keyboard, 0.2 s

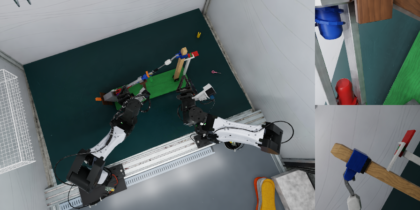R 126 813 319, -5 -4 100, 48 87 6, 58. L -153 967 314, -18 44 88, 47 82 -32, 63. Camera 1093, 0 97 25, 100 0 0

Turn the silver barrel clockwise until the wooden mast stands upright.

L> f2 w2 i6 q5 j2
